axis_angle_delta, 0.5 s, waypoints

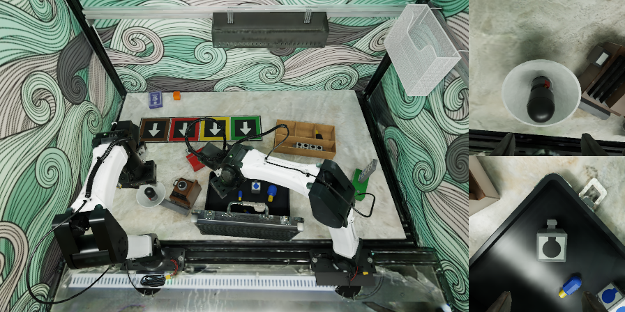R 229 70 88, 16 14 -98, 66 -75 0, 56. L 211 332 138, 0 0 -100, 13 -99 0, 53. Camera -136 26 888, 52 2 -85, 1 -100 -2

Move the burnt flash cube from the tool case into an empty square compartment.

right position: 0.7 0.2 0.3; rotation: 0.48 -0.72 -0.49 2.1; gripper: 5.6
left position: 0.0 0.0 0.0; gripper: 5.4
